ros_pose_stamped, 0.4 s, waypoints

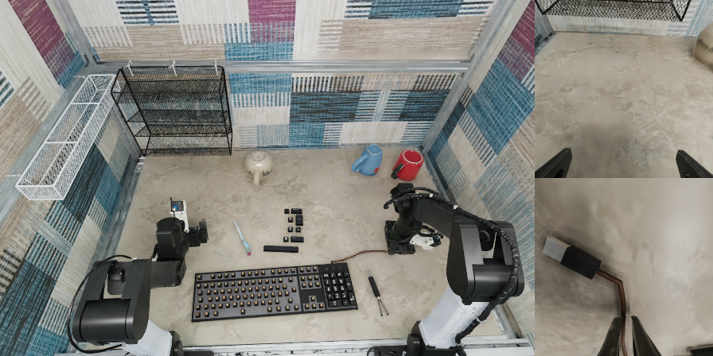R 293 -319 22, -2 0 -100, -100 9 2, 10. L 385 308 66, 87 1 -49, 2 -100 2, 92. Camera -117 55 899, 63 0 -78, -2 -100 -2
right_pose: {position: {x: 0.2932, y: -0.3188, z: 0.0218}, orientation: {x: 0.673, y: -0.739, z: -0.007, w: 0.006}}
right_gripper: {position: 0.0104}
left_pose: {position: {x: 0.3846, y: 0.3082, z: 0.0659}, orientation: {x: 0.863, y: 0.012, z: 0.506, w: 0.003}}
left_gripper: {position: 0.0924}

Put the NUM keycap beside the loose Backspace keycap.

right_pose: {position: {x: 0.2886, y: -0.2987, z: 0.0668}, orientation: {x: 0.785, y: -0.619, z: -0.011, w: 0.009}}
right_gripper: {position: 0.0259}
left_pose: {position: {x: 0.3847, y: 0.3082, z: 0.0661}, orientation: {x: 0.862, y: 0.012, z: 0.506, w: 0.003}}
